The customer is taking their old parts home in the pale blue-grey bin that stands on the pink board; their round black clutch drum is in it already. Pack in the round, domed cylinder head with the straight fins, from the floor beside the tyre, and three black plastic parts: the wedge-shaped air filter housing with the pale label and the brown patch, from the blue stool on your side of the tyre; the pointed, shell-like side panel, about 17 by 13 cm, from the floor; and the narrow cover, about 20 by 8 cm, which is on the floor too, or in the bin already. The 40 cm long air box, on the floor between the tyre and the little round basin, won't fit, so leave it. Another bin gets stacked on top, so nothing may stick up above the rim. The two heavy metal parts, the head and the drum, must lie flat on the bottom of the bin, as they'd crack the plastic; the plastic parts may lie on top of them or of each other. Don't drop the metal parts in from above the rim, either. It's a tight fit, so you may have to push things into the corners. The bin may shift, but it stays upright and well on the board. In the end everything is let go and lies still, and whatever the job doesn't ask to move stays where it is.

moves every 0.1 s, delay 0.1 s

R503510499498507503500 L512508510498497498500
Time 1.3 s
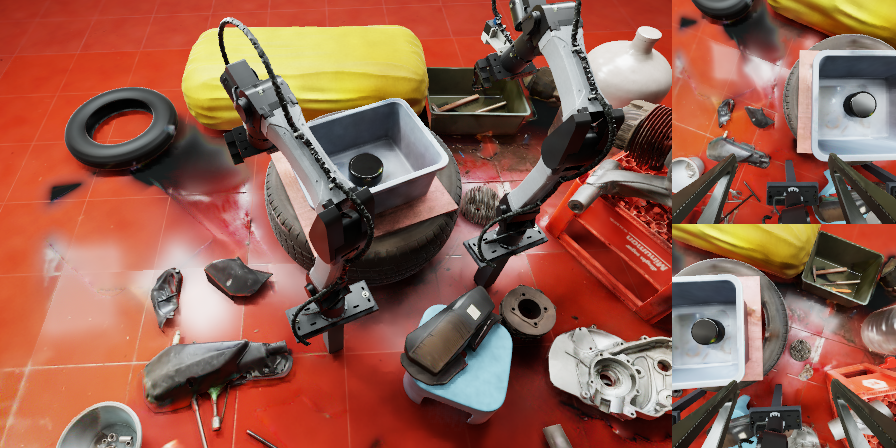C555 R594672477483589542593501536093 L458671420482589542592500540093

R505519499495514505500 L524515519497493495500
R508529497493522508500 L539527531495488493500
R511530498494527510500 L544535536493482492500
R512530498495531511500 L545539539492477494500
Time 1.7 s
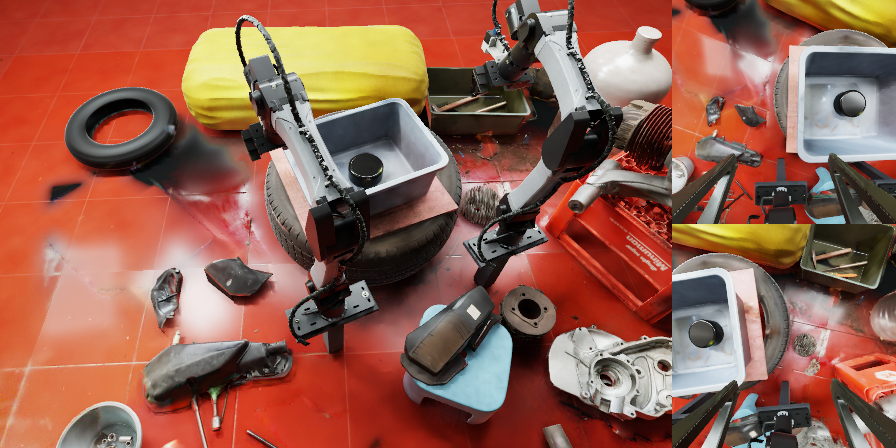C555 R596682476485592536597508522093 L471677428487592538591496541093

R512529499496532511500 L543539539493474495500
R511529501496533510500 L542539538494471498481
R511531501495533510500 L542539536495470500481
R511531501496533510500 L544539535496470502474
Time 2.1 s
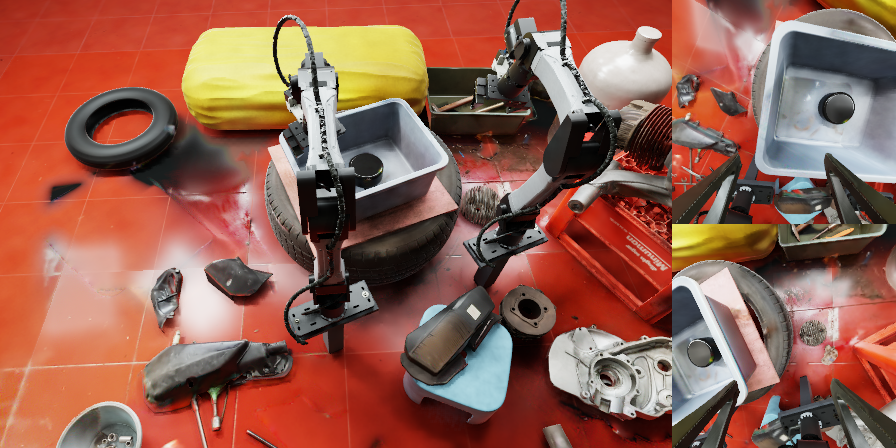C555 R599694475487594532598517491093 L488690441486596525582497557075

R512532501496534510500 L545537535498470503485
R512531500496534509500 L544535535501471504477
R512531501496534509500 L544535533502471505484
R512531500496534508488 L539534529502473505491
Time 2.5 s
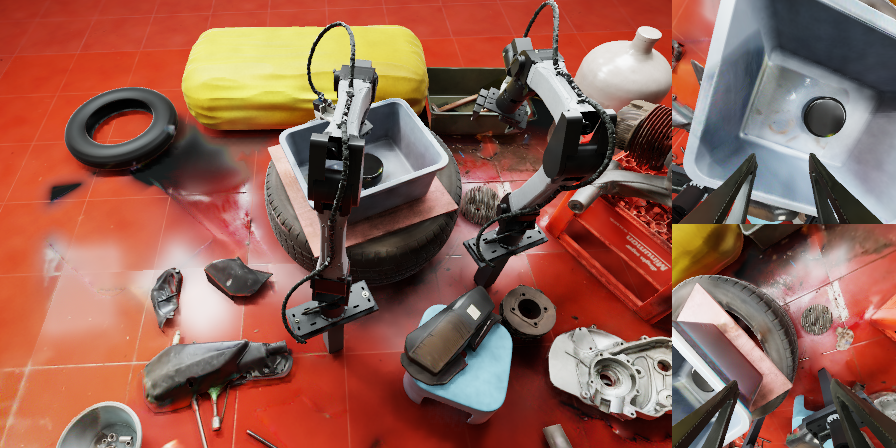C555 R602705474488595528590522463093 L504703451481597518570501572050

R512533500496534508488 L536533526502475506500
R512533499495534508484 L528529519502478506500
R512534499495534507490 L524526513501481506500
R512535499494534507485 L511516505500486506500
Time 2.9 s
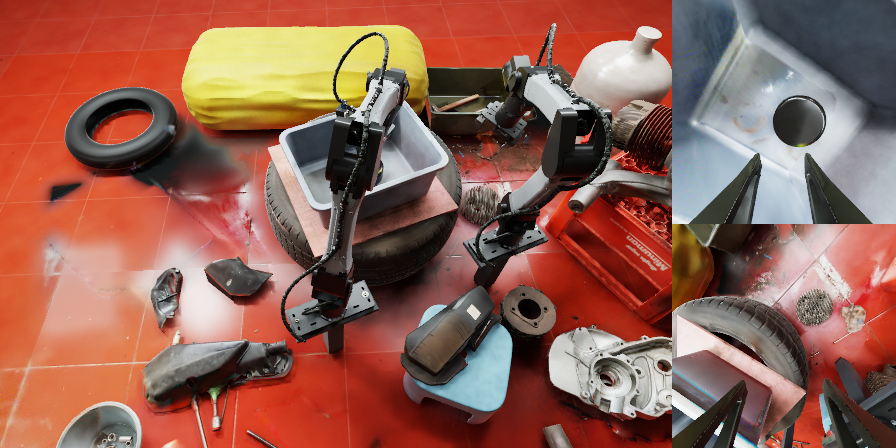C555 R605717472490596525569525432073 L520715461476596515552500585045

R511538499494534507490 L501507499500491505500
R512538498493534507486 L493501495499494505500
R511538498493534506491 L491499494498497505500
R511538498493534506486 L492499494498498505500
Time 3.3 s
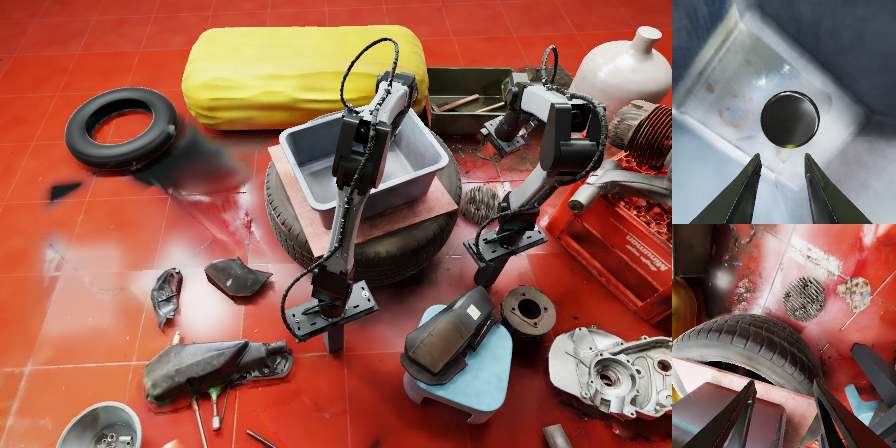C555 R608730471491598520542522412055 L522717462475596515546499589045

R510539497493534506490 L492499494497499505500
R510540496493534506485 L493499494497499505500
R510540496493534506490 L495500495498500504500
R509540496493534506495 L497501497
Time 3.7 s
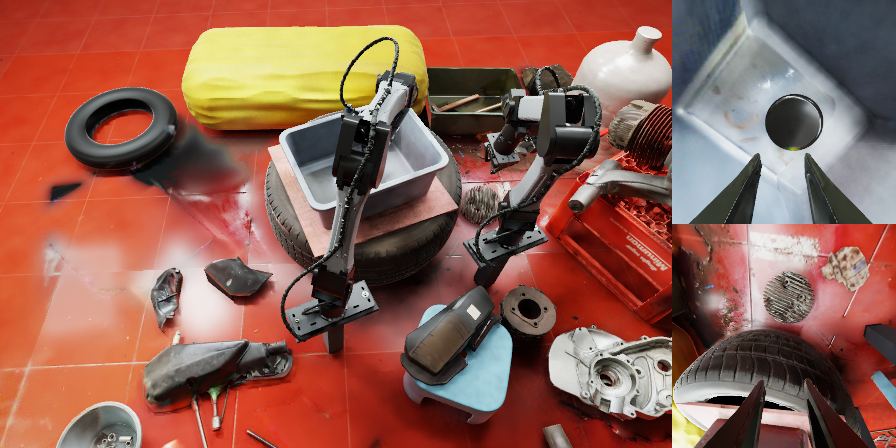C555 R611741469491599514515516402039 L520716461471595513545501589045

R508540496493534506500 L499503498
R506540495493534506500 L501503499
R505541495493534506500 L501503499
R504543495494532505500 L502503499
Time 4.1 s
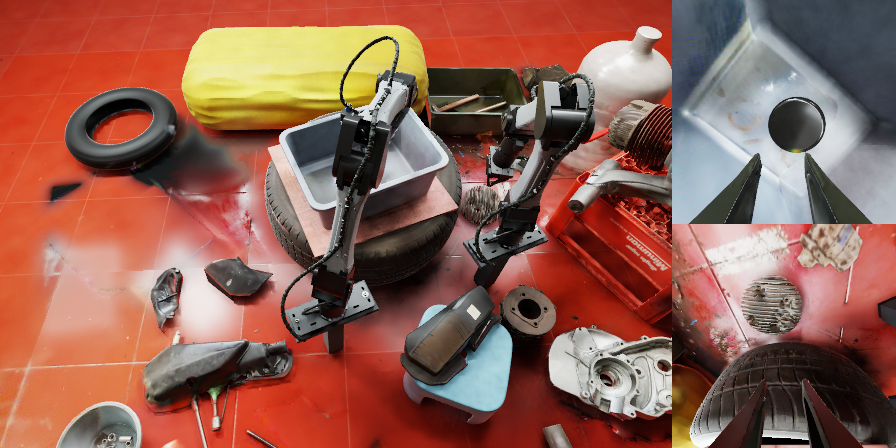C555 R613755468490599510483508402036 L520716461470594513545502589045

R503546496494531505500 L502502499
R501545499496523504500 L501502499
R499543502498517502500
R499527503500510501500
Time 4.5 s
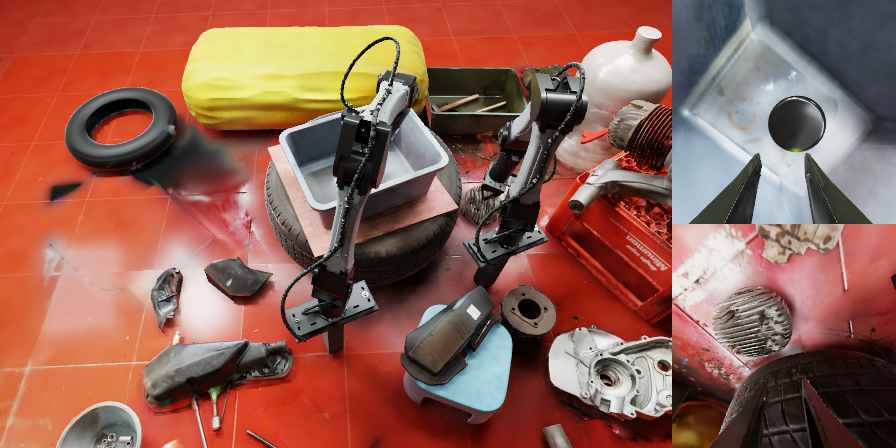C555 R614770466488599505458500409036 L520716461470594513545502589045

R499513503501506500500
R500503501500504500500
R499501497
R499502492497502501500
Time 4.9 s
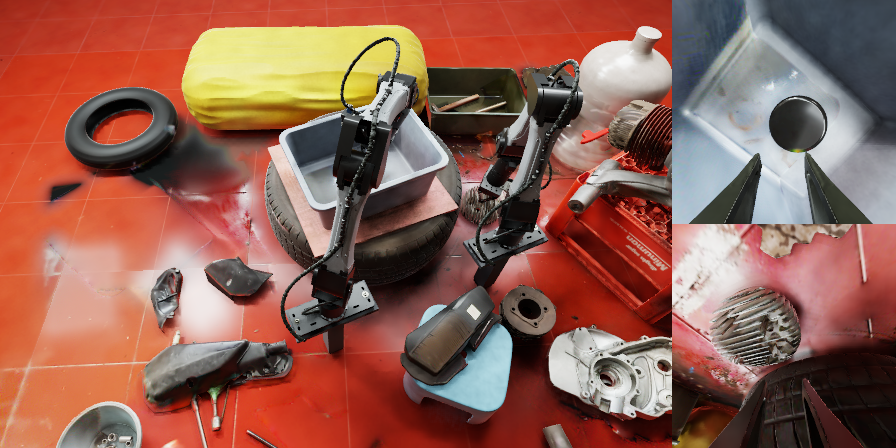C555 R614774468488599509452503413036 L520717461469594512545503589045

R499502491496501501500
R499502492496500501500
R498502492496500501500
R499502493497500500500
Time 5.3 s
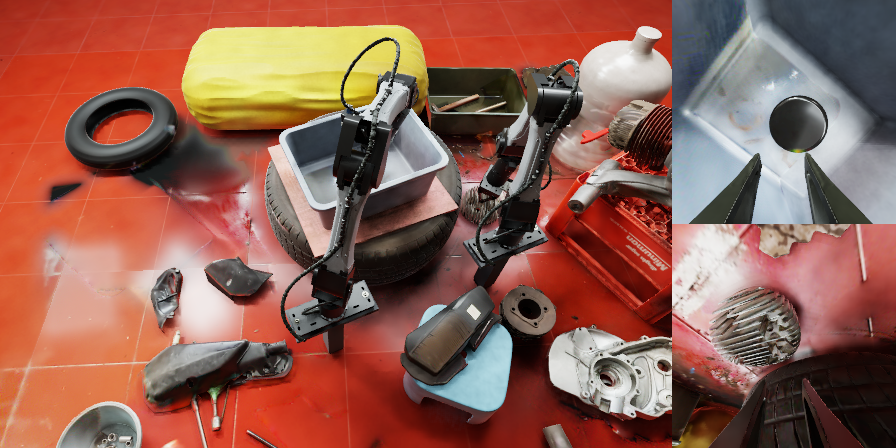C555 R614774468488599508451501413036 L520717461469594512545503589045

R499501495
R500500497
R500500498
hold
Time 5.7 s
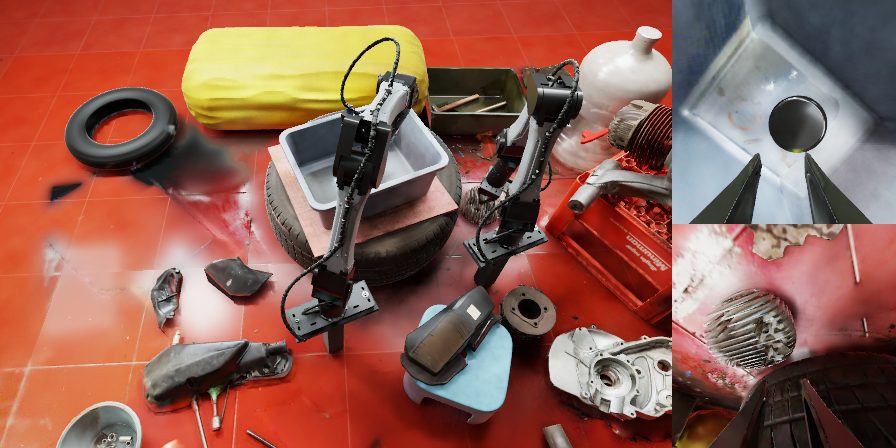C555 R614774467488599507451500413036 L520717461469594513545503589045

hold
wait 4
R499509497500499500500 L512511503500496501500
R497518494500498500500 L525522505500493502500
R496525496 L535533507502490503500
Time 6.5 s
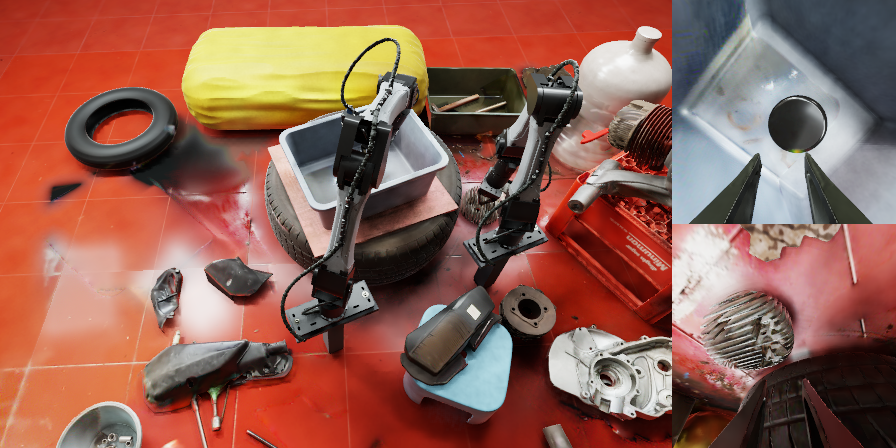C555 R614777465487599505451498413036 L522720462469594511543503590045

R496526502 L538537506503489504500
R498521511505499499500 L526535505505489503500
R499518514506499499500 L515533508507490502500
R499516514505500499500 L505529508506493501500
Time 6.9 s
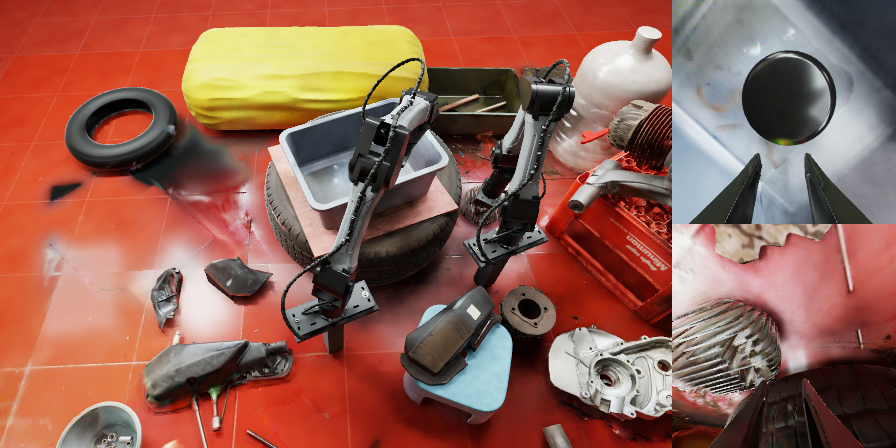C555 R612784462487599502452495412036 L533733461466594508538506592045

R499515513505500499500 L501528506505495502500
R499515514504500499500 L491520508504497502500
R500515515505500499500 L482511509503498502500
R501513513504500499500 L475502509503499502500
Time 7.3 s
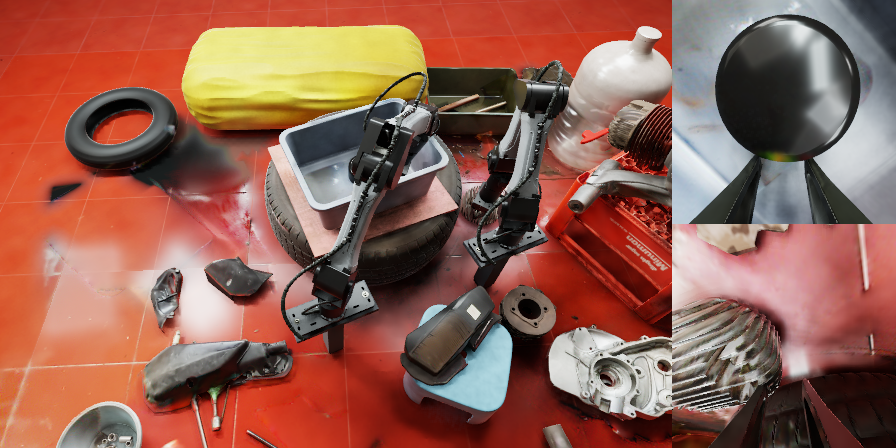C555 R611789463487599503452496412036 L533741462465593509534504594045

R500511511504500499500 L470497509503499502500
R500507509 L466492508503499502500
R500504507 L460488506503499503500
R500504507 L454486505502498505500
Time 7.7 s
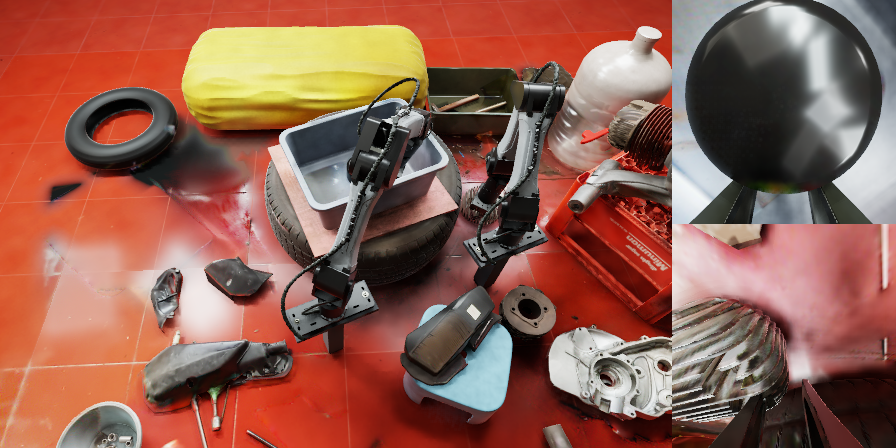C555 R612791464488599504452498412036 L529745463467594511535502594045

R500504507 L453485504502498506500
R500504507 L455485505502499506500
R500504507 L456485504503500506500
R500504507 L456485505503500506500
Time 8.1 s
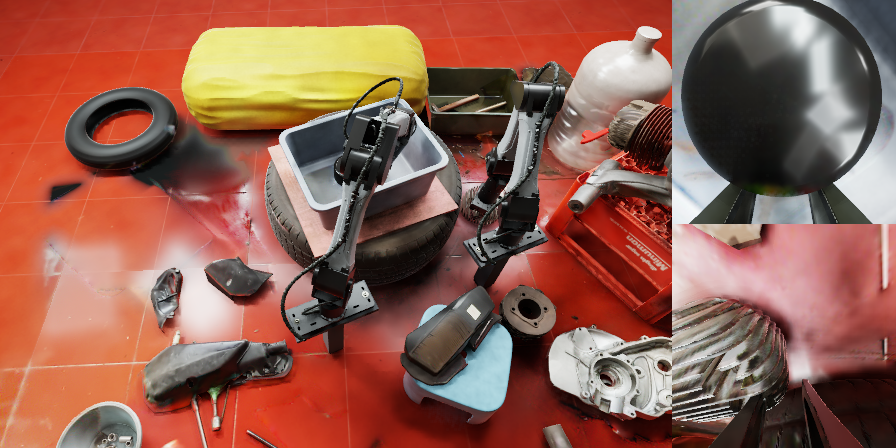C555 R612791464488599504452498412036 L520745463466594510534502594045

R500504507 L456485505503499506500
R500504507 L455485505503499506500
R500504507 L455484505503499506500
R500504507 L455484505503499506500
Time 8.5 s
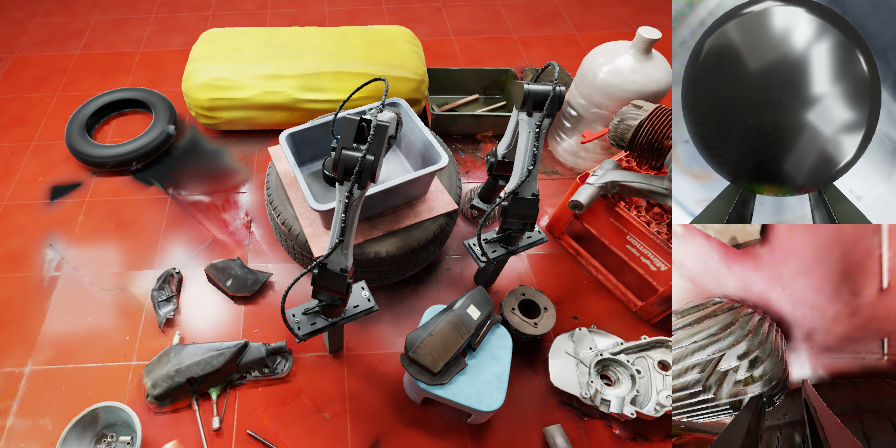C555 R612791464488599504452498412036 L512745464466593510534502594045

R500504507 L455484505503499507500
R500504507 L458484505504499507500
R500504507 L460484505504499507500
R500504507 L468484504504499506500
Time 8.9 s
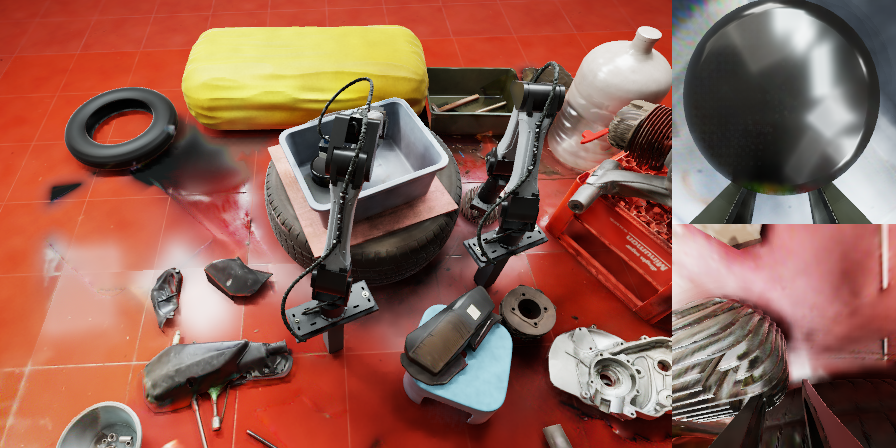C555 R612791464488599504452498412036 L503745464465593510534503594045

R500504507 L475484504503499506500
R500504507 L481484504503499506500
R500504507 L483484504503499505500
R500504507 L483484504503499505500
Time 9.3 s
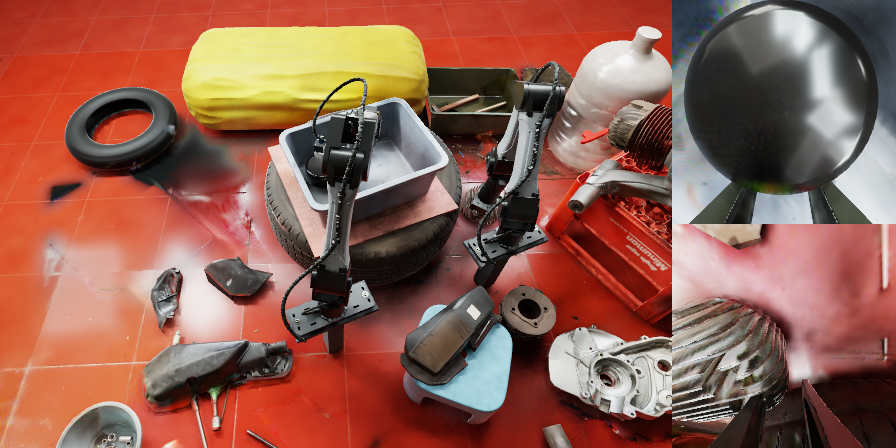C555 R612791464488599504452498412036 L500745464465593510534503594045

R500504507 L483484504503499505500
R500504507 L484485504504499505500
R500504507 L488486503504499505500
R500504507 L493489502503499504500
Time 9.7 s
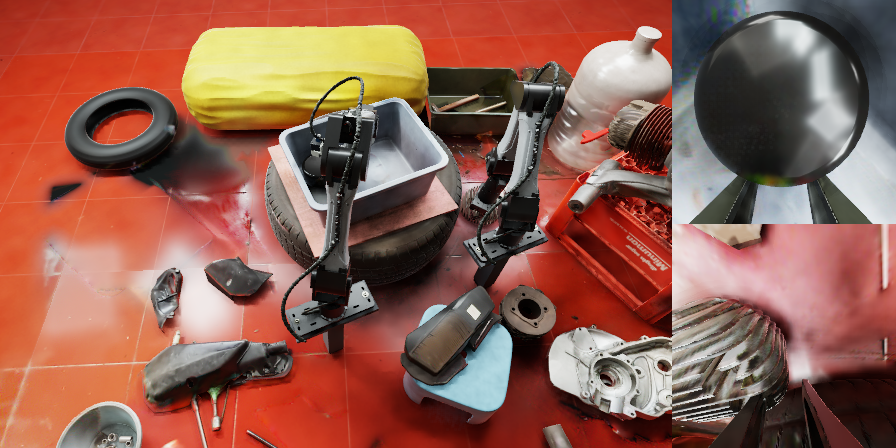C555 R612791464488599504452498412036 L497743465462592511534503594045

R500504507 L498495502
R500504507
R500504507 L502500501
R500504507 L502501501
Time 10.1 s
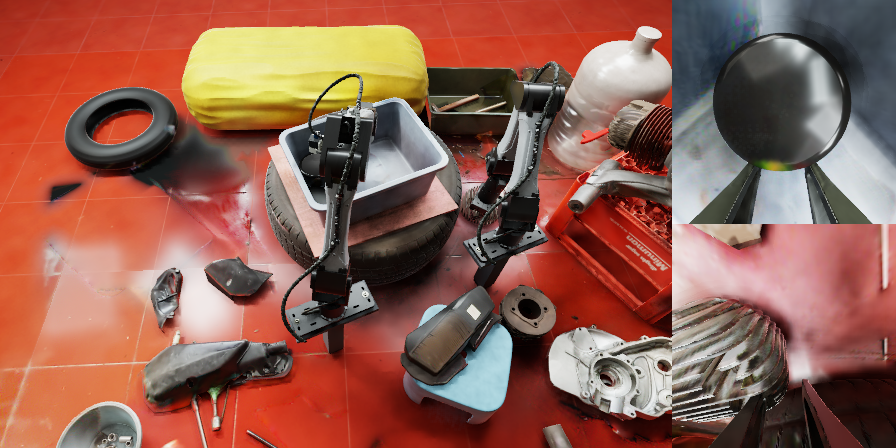C555 R612791464488599504452498412036 L496741465460591512533502594045

R500504507 L502501501
R500504507 L502501501
R500504507 L502501501
R500504507 L502501501
R500504507 L502501501
R500504507
R500504507
R500504507
R500504507
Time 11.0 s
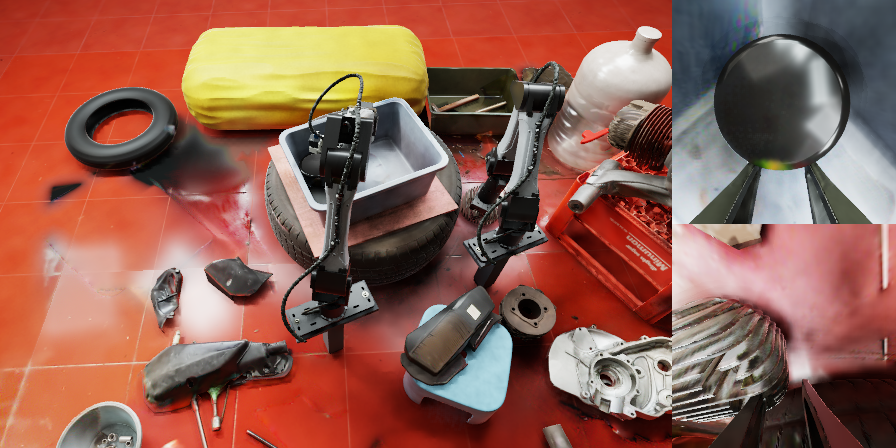C555 R612791464488599504452498412036 L496741465459591513533502594045

R500504507
R500504507 L501502501
R500504507 L501502501
R500504507502500500464 L501502501
R500504507502500500464 L501502501
R498504502500500501480 L501502500
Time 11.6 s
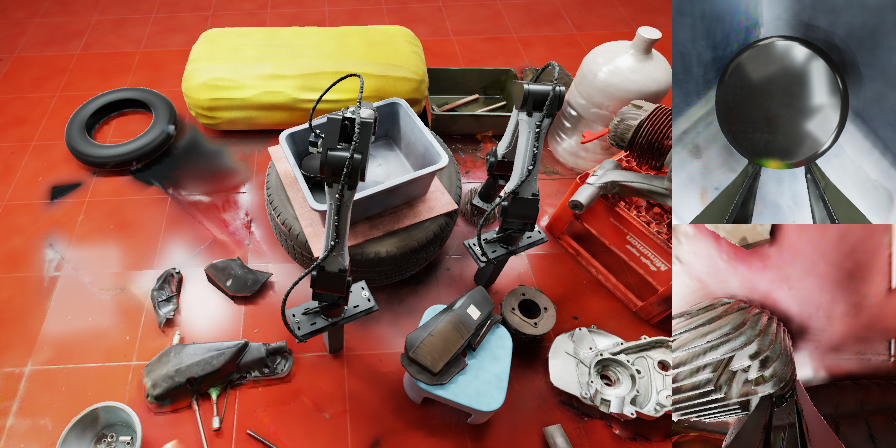C555 R612791465489599506452500412021 L496740465459590513533502595045

R497504502501500502480 L501502501
R497504502501500502480 L501502501
R497504502 L501502500
R497504502 L501502501
R498504502 L501502501
R498504502 L501502500
R498504502 L501502500
R498504502
R498504502
R498504502
R498504502
R497504502 L501502499
R498504502
R498504502
R498504502
R498504502
R498504502
R498504502
R498504502
R498504502
R498494502 L509495498
R498485502 L516489497
R502470503500498501490 L517477495499501499500
R506454505501497501490 L515466490498502499500
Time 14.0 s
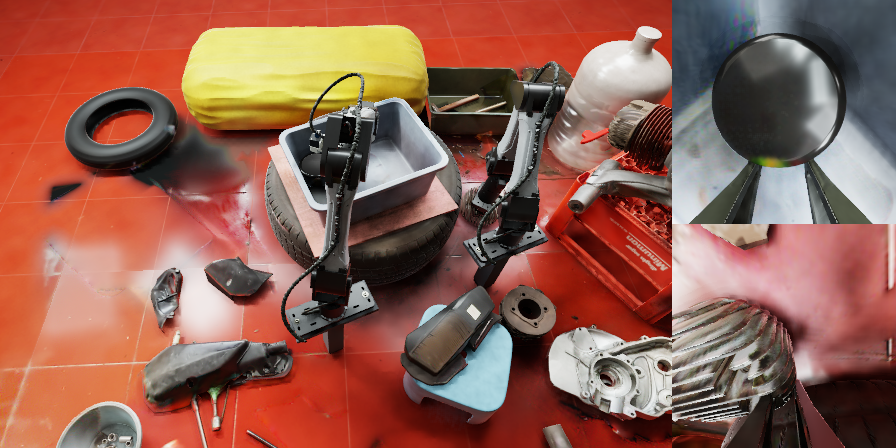C555 R612791463488599504452497412021 L497740466460591513533501594045

R517435515504494500490 L501450481495504498500
R527424523507490499490 L489433475493506498500
R529417522506486499490 L476419471493509496500
R526414518504483499490 L465414469492510495500
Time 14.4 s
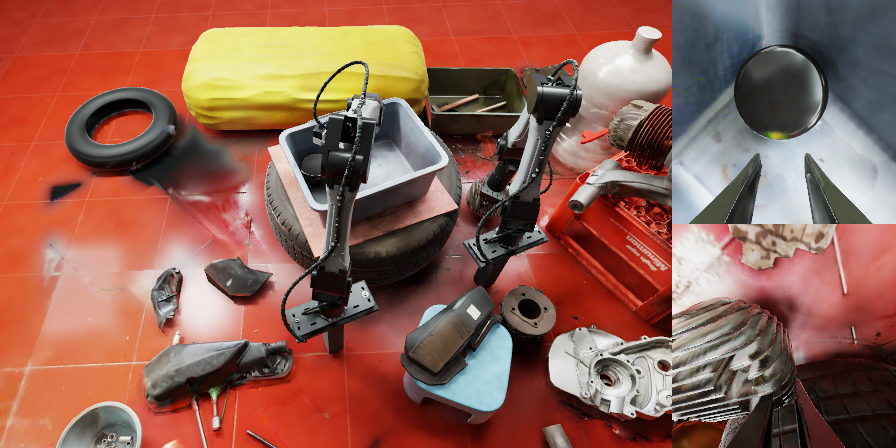C555 R616774464487599502455496411021 L498730464460591511538505592045

R515412511503480499490 L453427461490511494500
R506410505502479500490 L449441457488513493500
R496409503503478500490 L446459453487515491500
R489407505505478500490 L444467454488517490500
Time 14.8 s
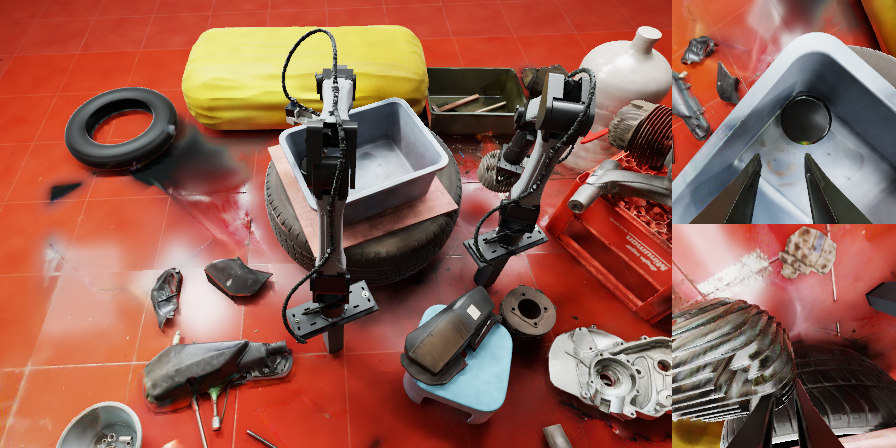C555 R621750468488599502469498405021 L481709457465593509545508589045

R481407507507477500490 L442478455490518489500
R473407509509476501490 L442487455492519489500
R465409509511475502490 L444500456493520489511
R460411507512475502490 L446510458494521489511
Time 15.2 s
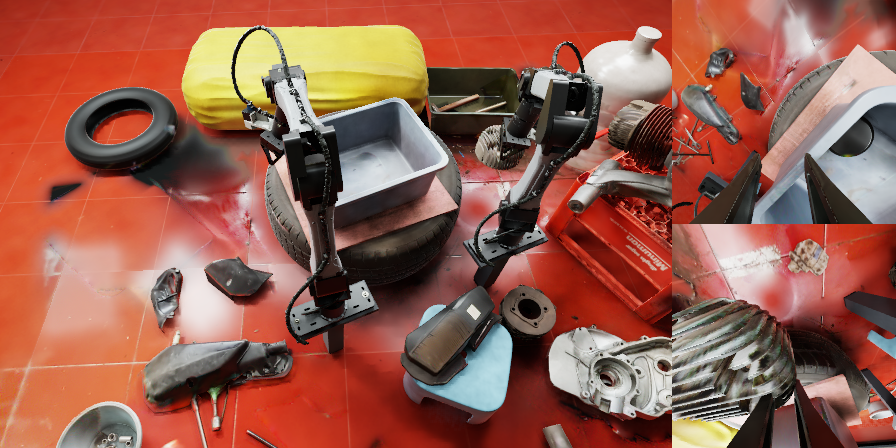C555 R614723470488599500493499400020 L454705442475597500555514582049

R451415506513474503490 L448519464496521489513
R445419505515472504490 L449522469499520490507
R439428503516471505490 L449529472500520490511
R436436501516470507490 L450536473500520490508
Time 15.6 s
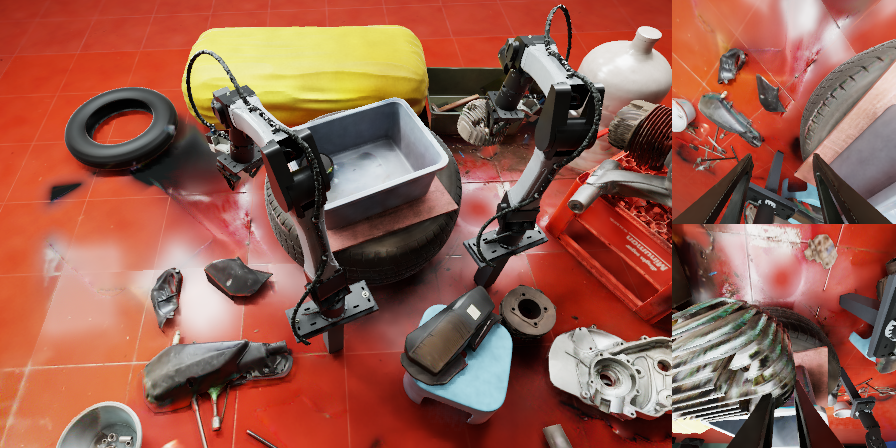C555 R600705471487599501518503402020 L436711430483598497565514575063

R433448499515469507490 L450542474500520491511
R432457500515469508490 L451543474502519491507
R431469501513469507490 L452542474503519493511
R431475502512469507490 L452542475504518494507
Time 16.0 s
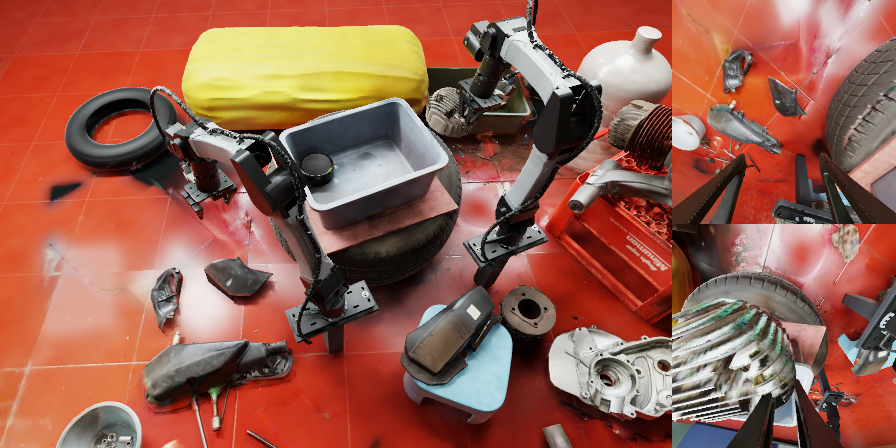C555 R580695468485599501549509413020 L417725418491599495575510565077

R431482501511469507490 L451542475506518495511
R430486501510468507490 L449541477507518496507
R430492498509468506490 L448541478508518498508
R429496497508468506490 L448541478509518499500
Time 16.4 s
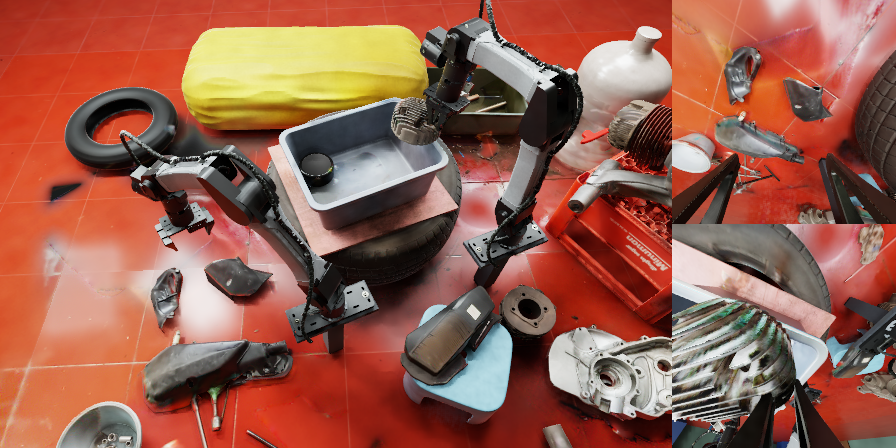C555 R560697464487599494575506434020 L400743405498600495584504555089

R429503491507468506490 L451542478509518500500
R428508486506469506490 L452544477509518500500
R431513481505471506490 L454546478509517501500
R434515478504474507490 L456549480509516502500
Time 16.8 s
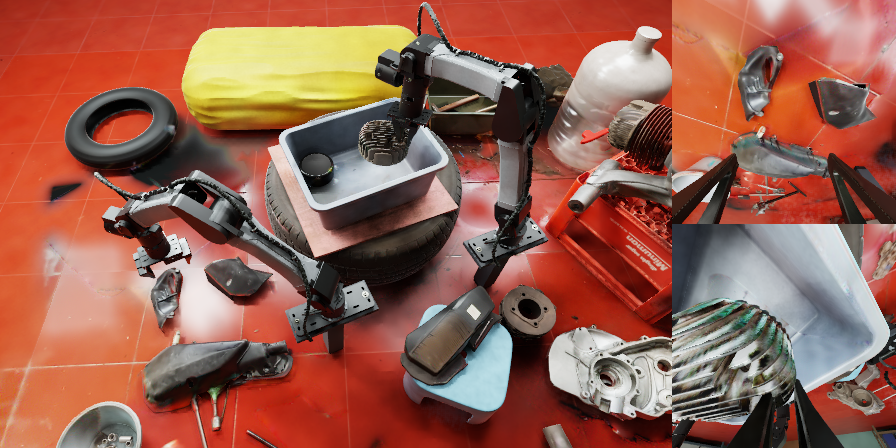C555 R540706457496599487593498462020 L384760394499600499590501543092

R442514479504479508490 L464549485509514502500
R449512480503483509490 L471548491508513502500
R457507484503487510490 L481542500508510501500
R462504488503490511490 L488537508507507501500
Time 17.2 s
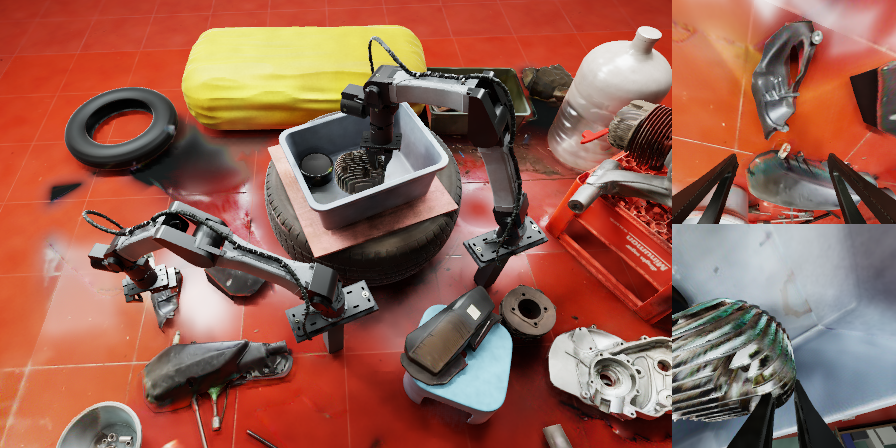C555 R527719446504599484598493484020 L373779385499600502595501532092

R470494496504493512490 L494520511507504501500
R478487501503496512490 L496506511506502501500
R483483505503498511490 L496495511506501501500
R486482505503498510490 L496492510506500501500
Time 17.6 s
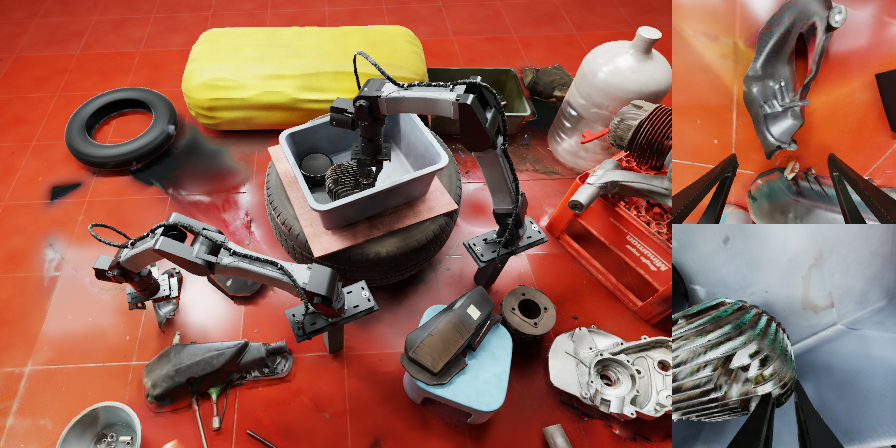C555 R521723443504599485599495490020 L371788385498600504596501527092

R487482505502498509490 L498493510506500500500
R487482504502499509490 L498493510505500500500
R488482504502499509490 L498493508505500500500
R488483503502499509490 L499494506503500500500
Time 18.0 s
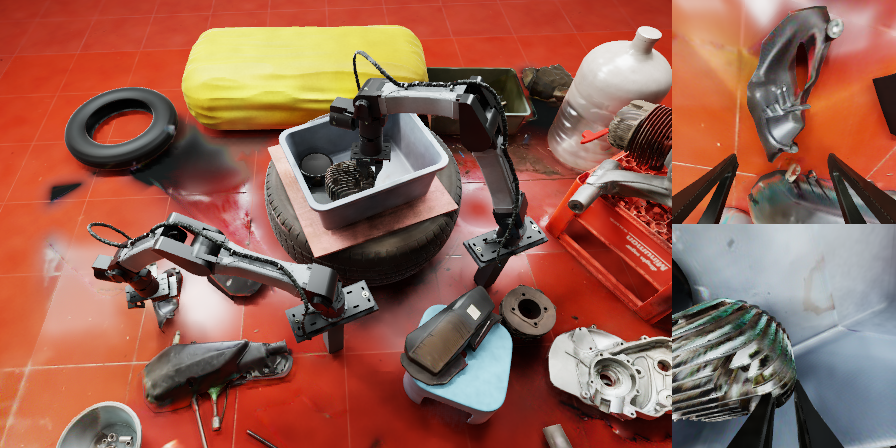C555 R521722444503599486600496491020 L370787387497600507596501527092

R491485502501499507490 L502496504
R494487501501500506490 L502496501
R497489500501500504490 L501497500
R499491499 L501497500
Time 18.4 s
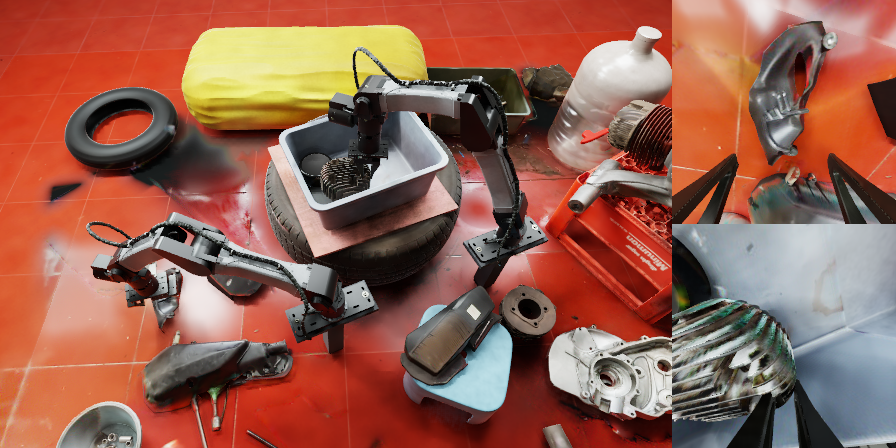C555 R518720444498599487600501492020 L371787388498600509596500527092

R500495499 L501497500
L500497500
L500497499
L500497499
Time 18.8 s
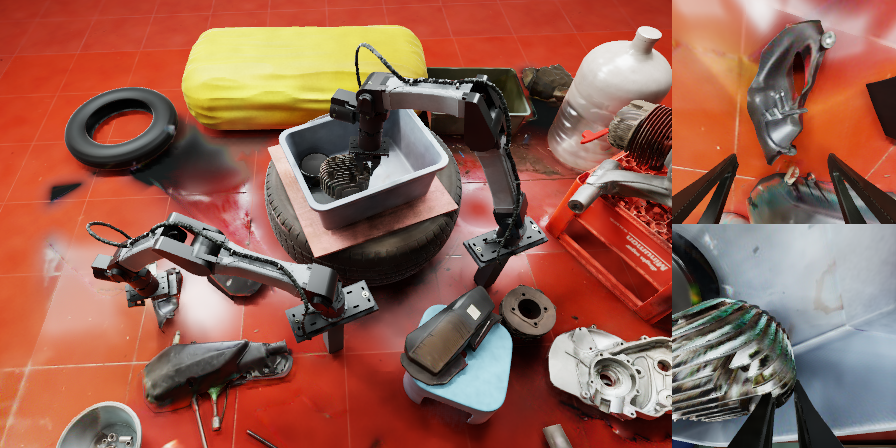C555 R518719444496599488600503492020 L371787388498600509596499527092

L500497499
L498496500
L497496500
L497496500
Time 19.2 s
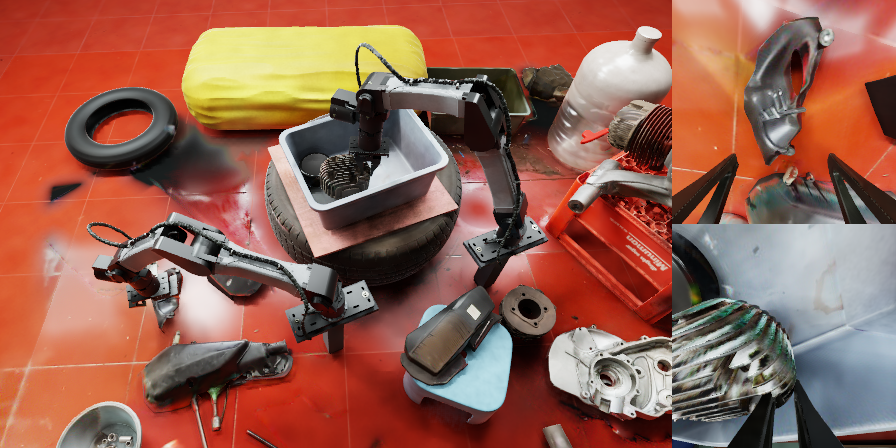C555 R518719444496599488600503492020 L372787387499600509596499527092

L497497499
L498498499
hold
hold
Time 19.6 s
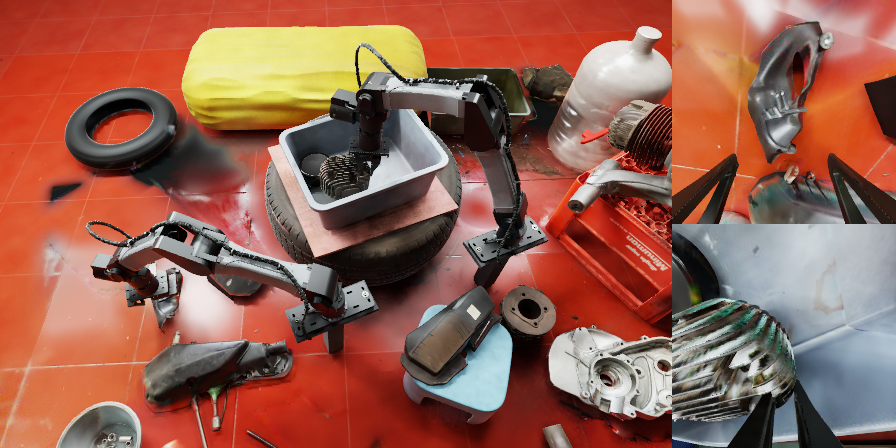C555 R518719444496599488600503492020 L371786388498600509596499527092

hold
R495510495500499500490 L497511503
R490518490500497499490 L494522506
R489528487499496498490 L494530506
R488537484499495497490 L502543503
R492543487498496496490 L513550502499499494500
R496545491497498495490 L514547502499499495500
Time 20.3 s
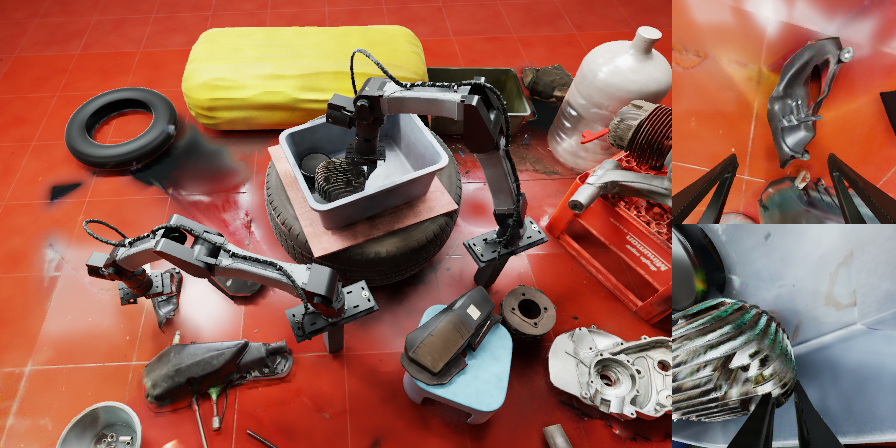C555 R515721441495599488600505496020 L366787388494599510596503528092

R499541495498499495490 L509540503499500497500
R499535498498500496490 L506535504
R499530498499500497490 L505535504
R500528498499500497490 L507538503
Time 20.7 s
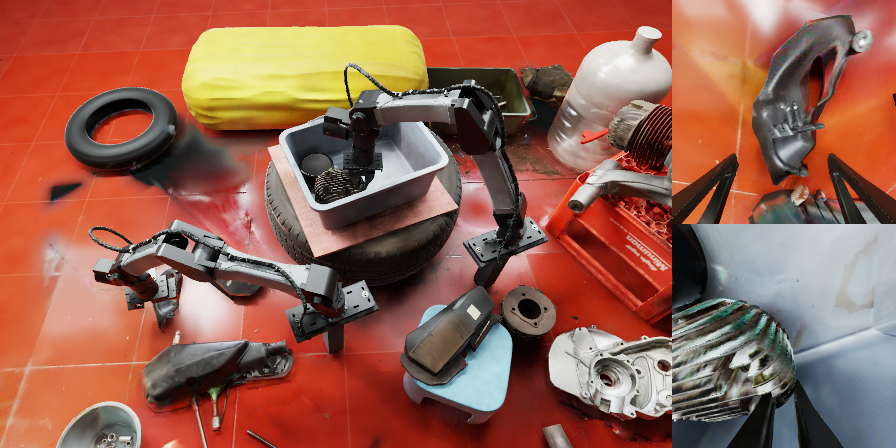C555 R514728440496599487600503497020 L367794389495599509596502528092

R502525497499500497490 L509537502499500497500
R503523497498500496490 L509535502499500497500
R503521497498500496490 L509529502
R503519497498500496490 L510525502
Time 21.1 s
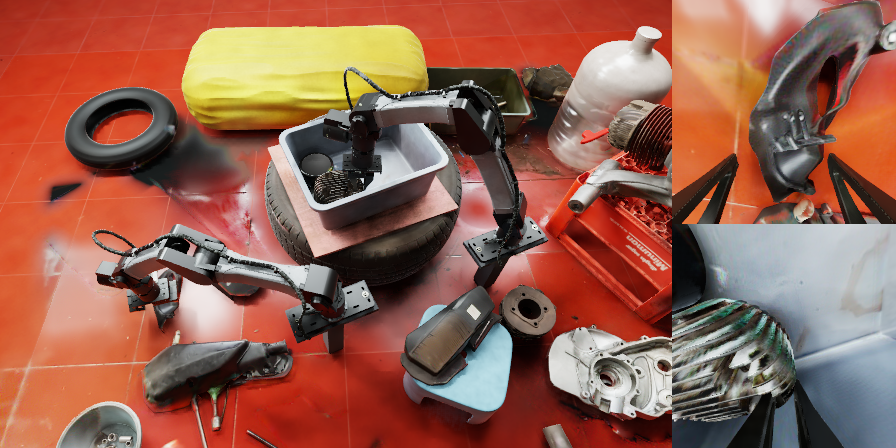C555 R514730440496599487600504497020 L367798389495599509596502528092

R503519497498500496490 L510523502
R503519496498499496490 L510523501499500497500
R503518496498499496490 L510523501499500497500
R504512497499500497490 L511523501499500497500
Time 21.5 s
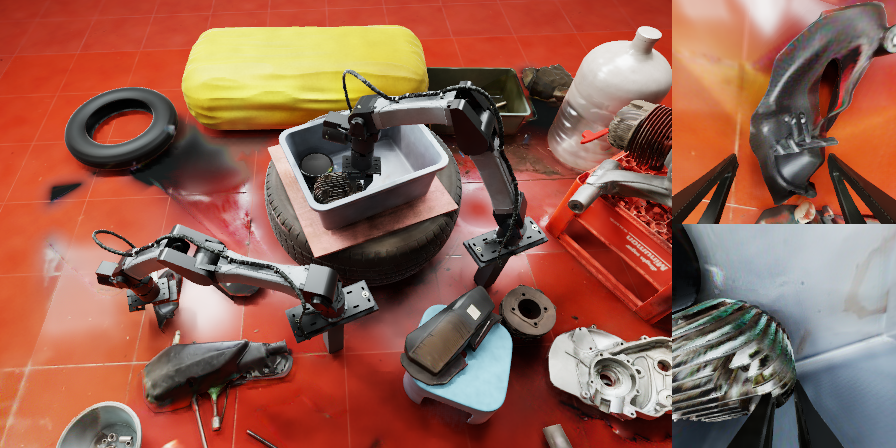C555 R514732440497599487600503496020 L366799389495599509596502528092

R502505497 L511522500499500497500
R501501498 L508515500
R501501498 L503506500
R501501498
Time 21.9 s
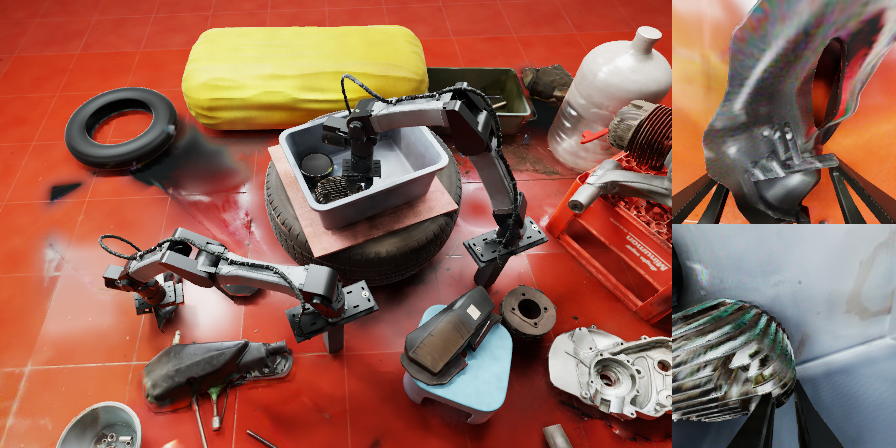C555 R514734440499599486600501496020 L369804390498600508596499528092

R501501498
R501501498
R501501498
hold
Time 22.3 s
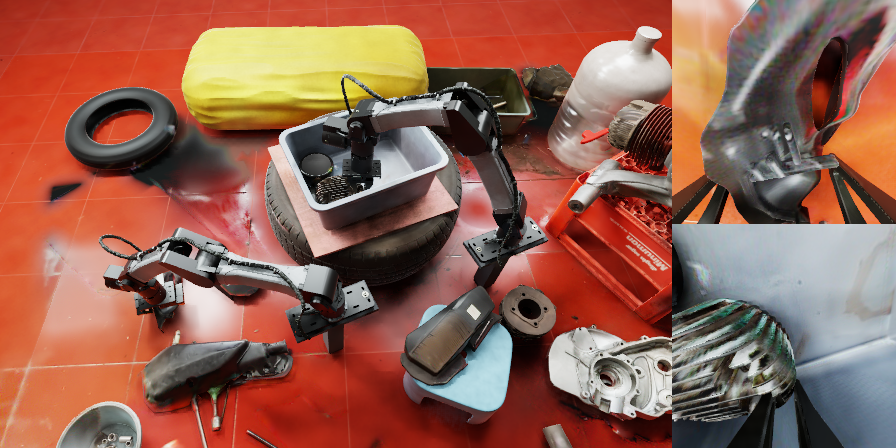C555 R514734440498599487600501496020 L369804390498600508596499528092

hold
hold
hold
R501500499499499499517 L500499499500500500460
R501500499499499499517 L500499499500500500460
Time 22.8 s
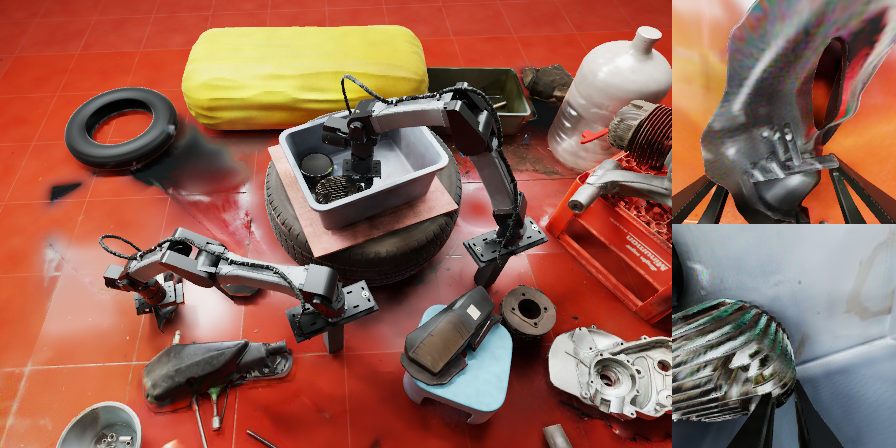C555 R514734440498599487600501496020 L369804390498600508596500528084

R501501499499499499515 L501499500500500499460
R503501503 L501499500500500499460
R503501503 L501499500500500499460
R502501503 L501499500500500499460
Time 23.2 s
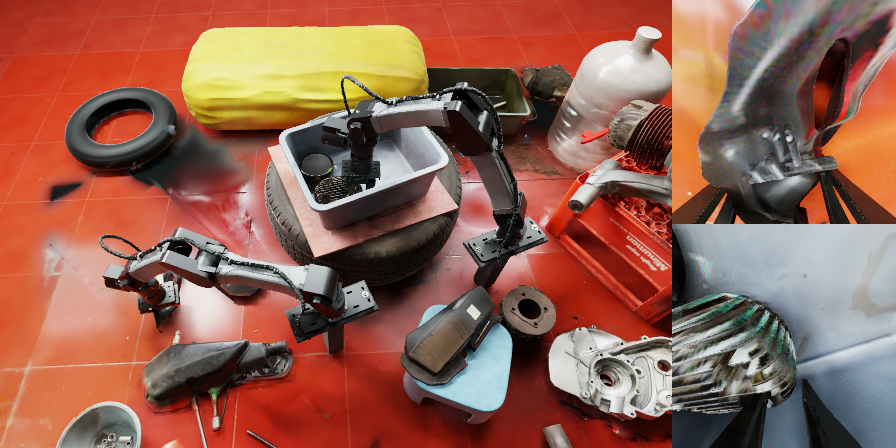C555 R513734439497599486600502497036 L369805390497600508596500528070

R503489504 L501489499
R503477506 L501480499
R504464508501498499500 L502461501
R508458509501496499500 L502442502500501500490
